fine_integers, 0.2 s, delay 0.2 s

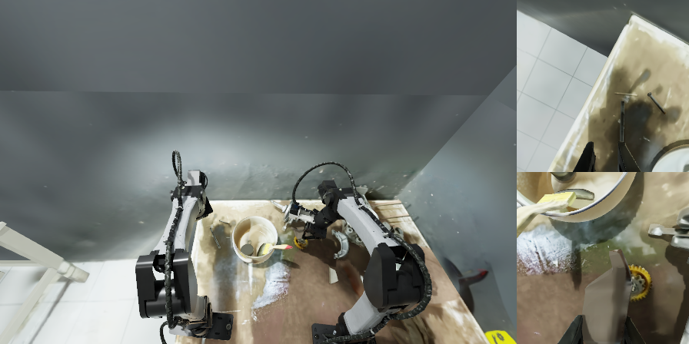R 297 -107 134, -6 38 -92, 94 -28 -18, 32. L 320 314 153, 28 21 -94, 59 -81 -1, 21. Camera -79 66 854, 68 4 -73, 9 -100 3
29701,-10678,13379,-22509,-16320,-2468,3207,31981,31447,15299,-28379,-9177,-5054,2066

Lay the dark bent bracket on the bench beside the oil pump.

26241,-15058,9965,-19750,-18742,-1667,0,31979,31446,15298,-28364,-9198,-5060,2120
